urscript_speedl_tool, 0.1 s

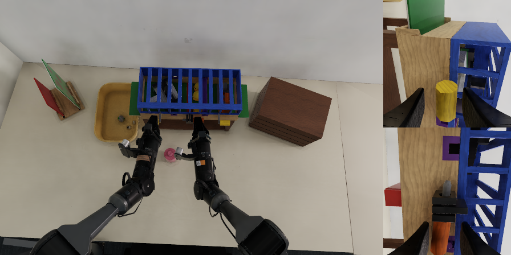R 49 809 255, -10 4 99, 0 -100 4, 29. L -93 795 248, 13 27 95, 0 -96 27, 35. Camera 1002, 3 96 28, 100 -3 0

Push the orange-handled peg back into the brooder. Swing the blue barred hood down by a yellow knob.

speedl(in_tool([-0.005, -0.010, -0.144, 0.00, 0.00, 0.00]), a=5) # right
rq_move(177) # right
speedl(in_tool([0.001, -0.005, -0.126, 0.00, 0.00, 0.00]), a=5) # left
rq_move(163) # left
